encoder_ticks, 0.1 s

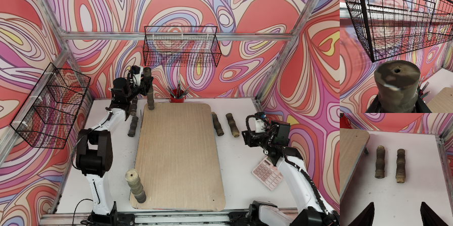R joints -11 63 45 -22 -12 -11, 336 -330 191, 78 7 -63, 9 -100 0, 65. L joints -7 114 89 28 29 0, 584 152 322, 82 -58 3, -58 -82 0, 36. Camera -112 61 894, 63 -2 -78, -2 -100 1
1925,2770,2562,1801,1912,1925,65,1965,3350,3059,2366,2373,2045,36

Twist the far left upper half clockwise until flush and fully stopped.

1925,2770,2562,1801,1912,1925,66,2008,3403,3135,2334,2569,2052,33
